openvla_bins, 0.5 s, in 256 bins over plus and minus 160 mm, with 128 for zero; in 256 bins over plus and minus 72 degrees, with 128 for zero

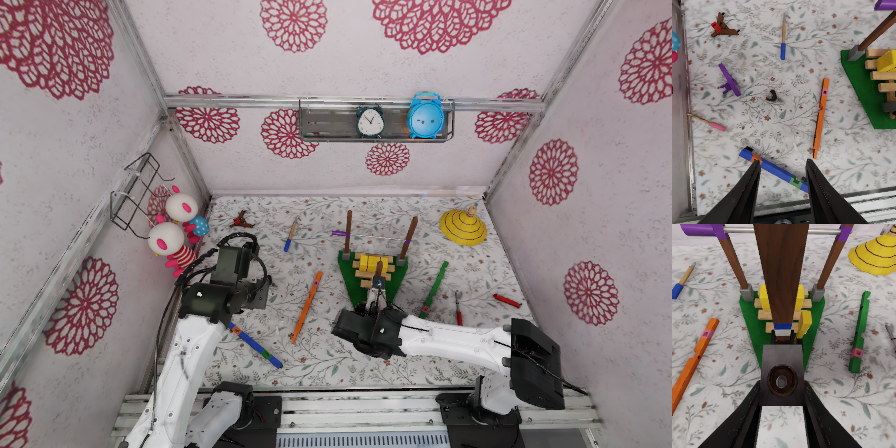R 104 227 820, 10 -15 98, 99 10 -8, 39. L -206 167 759, 4 15 99, 99 12 -5, 48. Camera 909, 2 -62 -79

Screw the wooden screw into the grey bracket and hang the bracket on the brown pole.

128 122 134 127 127 130 0 128 128 128 128 128 128 133
